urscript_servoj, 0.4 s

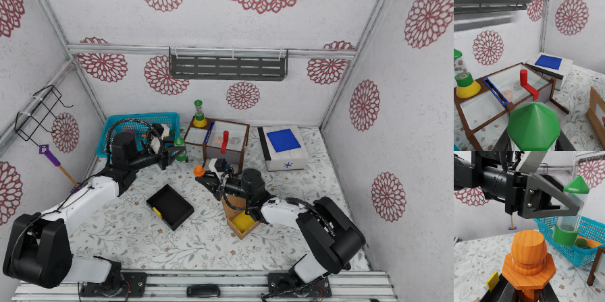R joints 36 89 37 52 -35 1, 283 26 227, 32 95 0, 95 -32 -1, 18. L joints -13 80 52 14 39 6, 379 102 272, 58 -80 -18, -81 -59 3, 32. Camera -147 -51 881, 64 -1 -77, 0 -100 2
servoj([0.6368, 1.5595, 0.6447, 0.9020, -0.6024, 0.0197]) # right
rq_move(206) # right
servoj([-0.2283, 1.4047, 0.9092, 0.2519, 0.6878, 0.1067]) # left
rq_move(166) # left

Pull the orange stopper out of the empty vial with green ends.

servoj([0.6368, 1.5595, 0.6447, 0.8995, -0.6034, 0.0197]) # right
rq_move(243) # right
servoj([-0.3963, 1.7465, 0.8263, 0.7769, 0.4125, 0.0517]) # left
rq_move(206) # left
